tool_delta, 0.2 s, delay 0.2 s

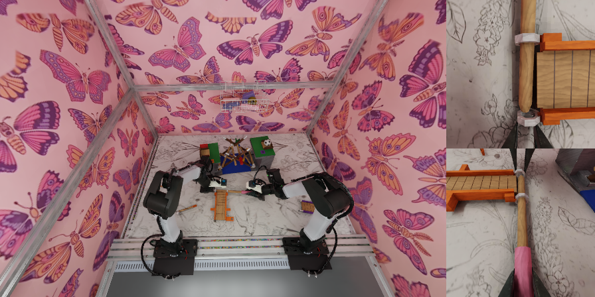R 129 865 389, -84 53 11, 8 -7 99, 17. L -70 867 405, 35 94 -2, -8 0 -100, 15. Camera 886, -1 77 64, 100 1 0

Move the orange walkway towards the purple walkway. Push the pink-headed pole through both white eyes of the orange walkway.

R508499512500501500483 L500500500500500500499
